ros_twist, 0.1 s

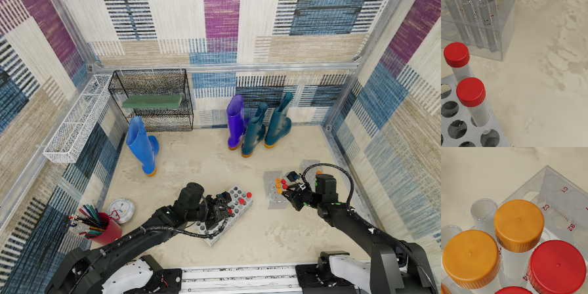R 292 -213 90, 60 53 -60, 68 -73 4, 26. L 187 31 151, 20 -83 -52, -97 -24 1, 20. Camera -107 58 887, 63 -1 -78, -3 -100 -1

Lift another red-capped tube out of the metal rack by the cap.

right_twist: {linear: {x: -0.028, y: -0.014, z: 0.007}, angular: {x: 0.00, y: 0.03, z: 0.02}}
right_gripper: {position: 0.027}
left_twist: {linear: {x: 0.005, y: -0.004, z: 0.117}, angular: {x: 0.00, y: 0.00, z: 0.00}}
left_gripper: {position: 0.016}
